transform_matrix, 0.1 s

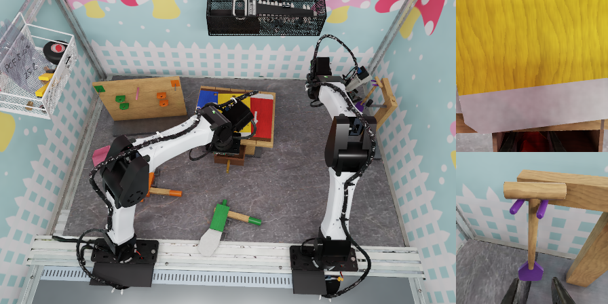R 518 -444 169, 23 -90 -37, -97 -24 0, 29. L 320 5 120, 29 -6 -95, -9 -100 3, 26. Camera -139 -19 922, 48 2 -87, 4 -100 0
right matrix: 0.092 -0.970 0.227 0.518 -0.357 -0.245 -0.901 -0.444 0.930 0.001 -0.369 0.169; gripper: 0.029
left matrix: 0.952 -0.089 0.293 0.320 -0.076 -0.996 -0.057 0.005 0.297 0.032 -0.954 0.120; gripper: 0.026

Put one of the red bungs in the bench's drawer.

right matrix: 0.091 -0.970 0.226 0.518 -0.357 -0.243 -0.902 -0.444 0.930 0.002 -0.369 0.169
left matrix: 0.957 -0.089 0.276 0.324 -0.085 -0.996 -0.025 0.010 0.277 0.001 -0.961 0.102; gripper: 0.000
